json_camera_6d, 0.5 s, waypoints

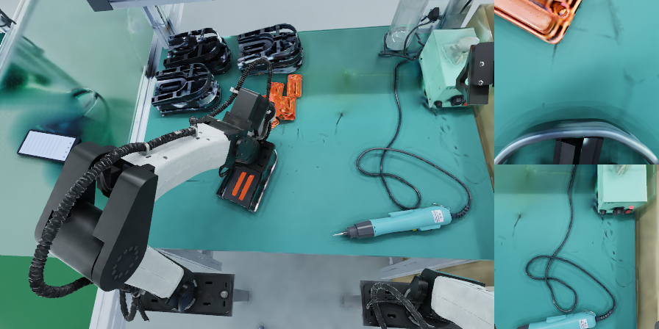R 334 -110 416, 13 -11 99, 99 -1 -13, 94. L 25 -23 752, 28 8 96, 89 35 -29, 40. Camera 702, -14 -38 -91
{"right": {"position": [0.334, -0.110, 0.416], "rotation": [-0.019, -0.994, -0.109, 0.992, -0.005, -0.127], "gripper": 0.094}, "left": {"position": [0.025, -0.023, 0.752], "rotation": [0.360, -0.933, -0.031, 0.891, 0.353, -0.286], "gripper": 0.040}}

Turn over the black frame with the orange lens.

{"right": {"position": [0.334, -0.110, 0.416], "rotation": [-0.019, -0.994, -0.109, 0.992, -0.005, -0.127], "gripper": 0.094}, "left": {"position": [0.025, -0.023, 0.752], "rotation": [0.359, -0.933, -0.033, 0.890, 0.353, -0.287], "gripper": 0.026}}
